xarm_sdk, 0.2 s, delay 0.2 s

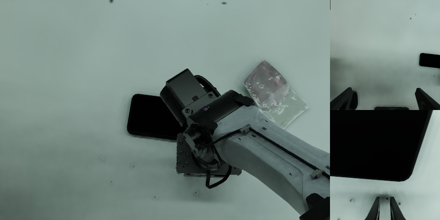R 219 -69 14, -2 1 -100, 1 -100 -1, 16. L 270 278 308, 45 0 -89, 1 -100 0, 95. Camera 49 -6 790, 33 1 -94, 4 -100 0
right.set_servo_cartesian([218.8, -68.7, 14.3, -179.6, 0.9, 0.4])
right.set_gripper_position(147)
left.set_servo_cartesian([270.4, 277.7, 307.9, 179.9, -26.6, 0.7])
left.set_gripper_position(850)

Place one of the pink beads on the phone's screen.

right.set_servo_cartesian([219.0, -69.5, 13.8, -180.1, 0.9, 0.0])
right.set_gripper_position(98)
